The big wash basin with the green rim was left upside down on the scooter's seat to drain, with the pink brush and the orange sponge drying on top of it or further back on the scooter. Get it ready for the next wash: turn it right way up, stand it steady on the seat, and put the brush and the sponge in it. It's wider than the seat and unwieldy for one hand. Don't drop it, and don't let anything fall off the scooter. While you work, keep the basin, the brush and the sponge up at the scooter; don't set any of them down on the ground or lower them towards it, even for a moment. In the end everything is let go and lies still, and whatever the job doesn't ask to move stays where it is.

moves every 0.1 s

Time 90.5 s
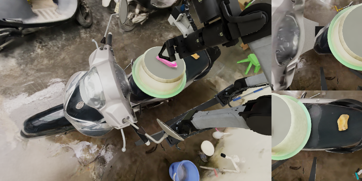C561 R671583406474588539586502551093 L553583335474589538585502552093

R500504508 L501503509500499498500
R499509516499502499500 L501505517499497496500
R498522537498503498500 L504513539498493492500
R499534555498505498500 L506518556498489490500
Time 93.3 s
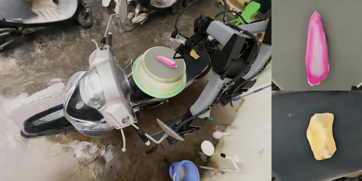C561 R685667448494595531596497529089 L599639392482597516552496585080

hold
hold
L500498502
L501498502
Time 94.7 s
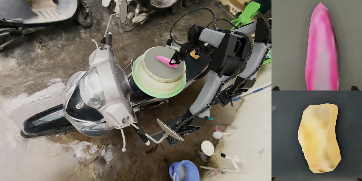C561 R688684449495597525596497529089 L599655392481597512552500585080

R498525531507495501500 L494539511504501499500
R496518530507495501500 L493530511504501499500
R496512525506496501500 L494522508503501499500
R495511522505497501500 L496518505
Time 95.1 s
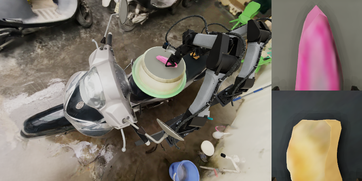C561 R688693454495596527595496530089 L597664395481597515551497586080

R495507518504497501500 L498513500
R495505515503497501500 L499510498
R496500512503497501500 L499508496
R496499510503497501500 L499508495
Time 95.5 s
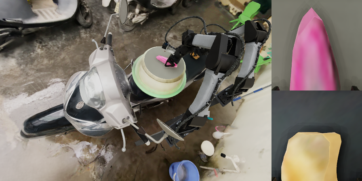C561 R687696457495596529595495531089 L597665396481597517551495586080

R496499507502497501495 L499508495498502500495
R496499506502498502495 L499508494498502500495
R496499505501498502495 L499507495498501499495
R496499505501498502495 L499505497499501499495
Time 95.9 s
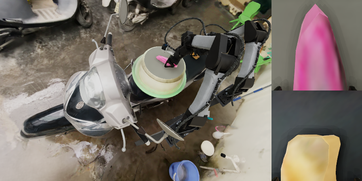C561 R687696457495595530595495531083 L597666395481597515552497585074

R496499504501498501495 L500502499500500499495
R496499503500498501495 L501500500500500499495
R497499502500499501495 L502499500500500499495
R498499501500499501495 L502499501500500500495
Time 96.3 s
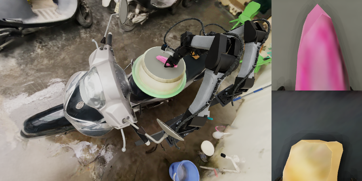C561 R687696459494595531595496532076 L597667395481597515552497585068

R499499499500500500495 L501499500500500500495
R500499499500500500495 L501499501500500500495
R501499499500500499495 L501499500500500500495
R501499499500500499495 L501499500500500500495
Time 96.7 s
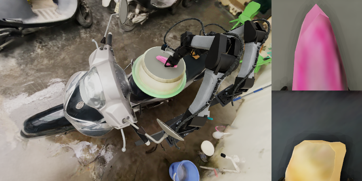C561 R686695459493595531595496532070 L597667395482597516552496585061

R501499499500500500495 L501499500500500500495
R501499499500500500495 L500499500500500500495
R501499499500500500495 L500499500500500500495
R500500499499500500495 L500499500500500500495
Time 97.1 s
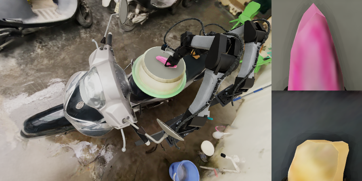C561 R686695459493595531594496533062 L597667395482597516552496585054

R500499499499500500495 L500499500500500500495
R500499499500500500495 L500499501500500500495
R500500498499500500495 L500499501501500500495
R500500498499500500495 L500499501501500500495
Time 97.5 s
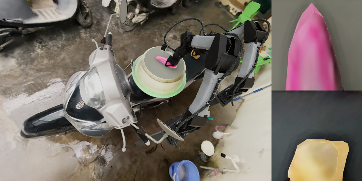C561 R687695459494595531594496533056 L597667395482597516552496585049

R499500499499500500495 L500499501500500500495
R499500499499500500495 L500499500500500500495
R499500499499500500495 L500499500500500500508
R500500499499500500495
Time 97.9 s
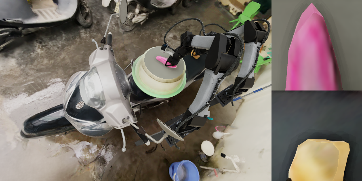C561 R687695459494595531594496533053 L597667395482597516552496585048

R500500499500500500495
R500500499500500500508
hold
hold
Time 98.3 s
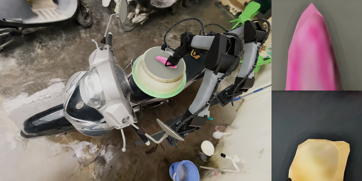C561 R687695459494595531594496533053 L597667395482597516552496585048

hold
R500492499 L500492500
R499484499 L499484500
R502466501 L498464499
R505449506501501500500 L498445500
R523442520503503501500 L488431496503503500500
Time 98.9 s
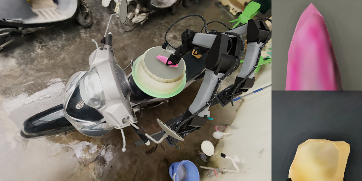C561 R687689456494596526594497533053 L597661394482597513553499585048

R539442532504504501500 L477424491504506500500
R559452539505506501500 L458432479504511500500
R569461534503506500500 L444444469503516501500
R571473525502504500500 L440458459502521503500
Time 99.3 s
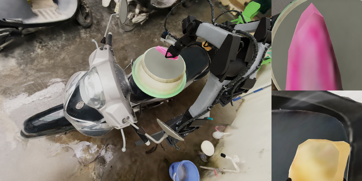C561 R706673469495594532597497524053 L583641389483597519559494581048

R569484520500503500500 L443467453502525504500
R564502511499502501500 L449475450504529506500
R561514507498501501500 L452479450506531507500
R541530505 L459485455508530509500
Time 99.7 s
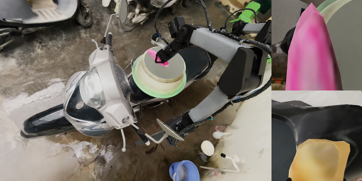C561 R729671474497594533599497517053 L564635369484596521574497567048

R523539509 L466489461509530511500
R507539509 L478493476509525510500
R497534512502497500500 L486494487508521509500
R498520515505498499500 L492493501508515507500
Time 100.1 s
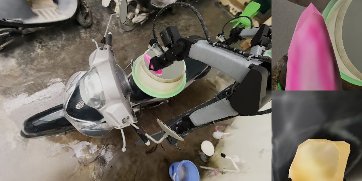C561 R733684471495596527599501517053 L557635357483595527586501551048

R500510518507498498500 L496493506507510505500
R501503519507498498500 L498492508507506503500
R500502517506498499500 L498491508507504502500
R499502514505498499526 L498492507507502502500
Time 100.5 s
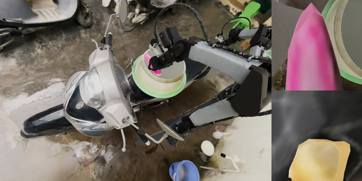C561 R734685473495596529598500517059 L557635357483594529589502546048

R499502513505499499526 L498492506506501502500
R500502513505499499514 L498493505505501501500
R499502512504499499500 L499495504504500501500
R499502510504499499500 L500498502
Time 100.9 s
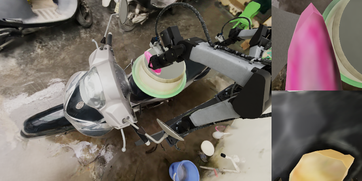C561 R734685474495595531598499518078 L556633359482592534589501545048

R499501507
R500500504
hold
hold
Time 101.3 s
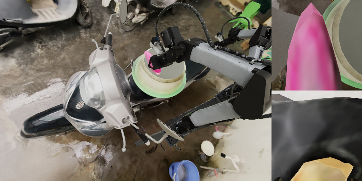C561 R733685476496594534598498518078 L556633359481592534589501545048

R500502498
R500502498
R500502498
R500502498
R500502498
R500501498
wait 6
R500492498
R500483498
R498464496499500500500
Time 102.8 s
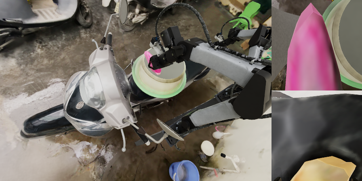C561 R733686476495594533598498518078 L556633359482592534589501546048

R497446495499499501500
R483448487498496506500
R469457480497493512500
R451481466493490519495
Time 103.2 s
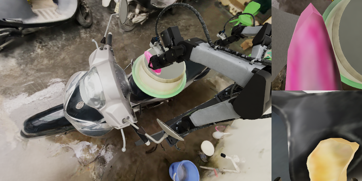C561 R729677470488595527598506521077 L556633359482592534589501546048

R438505453489488524495
R431515444487488527495
R431511442488489528495
R435501446491491528495
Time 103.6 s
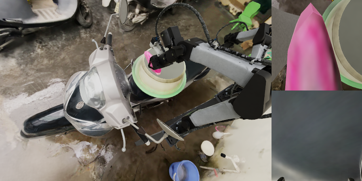C561 R711687452465593510591532527071 L556633359482592534589501546048

R437495448493493529495
R439490448495495529495
R440489448495496529495
R443488447495498530495
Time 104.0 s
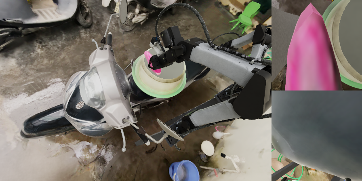C561 R693692429440580493577560523064 L556633359482592534589501546048

R445487448495500530495
R447486445494503531495
R447488442492505532495
R452489444492506531495
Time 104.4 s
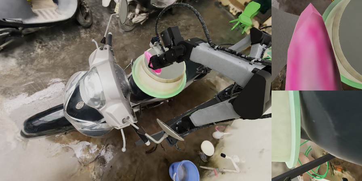C561 R675691405418555486554583513056 L556633359482592534589501546048

R457491447491508529495
R469490464494507522495
R479490480497507517495
R489491497501505510495
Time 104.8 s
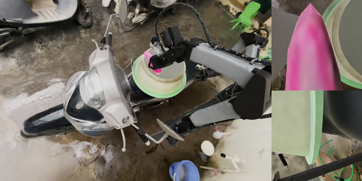C561 R666690391408537486537593501050 L556633359482592534589501546048

R494492502502503507495
R496492503501502504495
R497493501500501504500
R497493500499501503500
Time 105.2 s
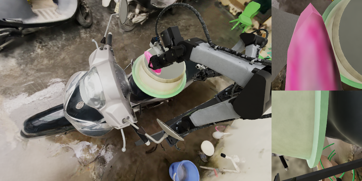C561 R666690392407534489534594503044 L556633359482592534589501546048

R497494499498501503500
R497494498497500502500
R498495498
R499496498
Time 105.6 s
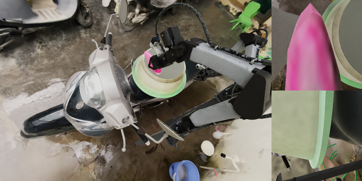C561 R665689392406532489532595502044 L556633359482592534589501546048

R500498499
hold
hold
hold
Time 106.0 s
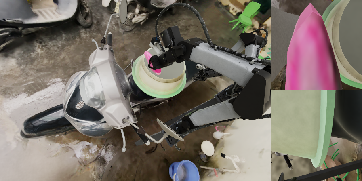C561 R665688391406532488532595501044 L556633359482592534589501546048

hold
hold
R494505500500500502500
R488509499500500504500
R477516497499501508500
